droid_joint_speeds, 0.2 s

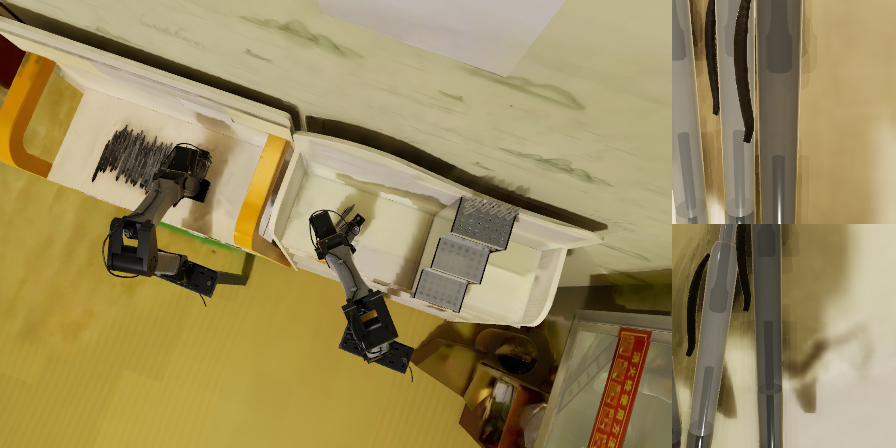R joints 45 104 62 -44 9 63, 242 -100 20, 15 -6 -99, -32 -95 1, 32. L joints 11 88 44 -38 0 9, 252 365 15, 11 4 -99, 3 -100 -3, 10. Camera 112 -140 1508, 13 5 -99, 36 -93 0

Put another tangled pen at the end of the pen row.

[0.00, 0.00, 0.00, 0.00, 0.00, 0.00, 0.66, 0.01, -0.01, 0.00, 0.00, 0.00, 0.01, 0.97]
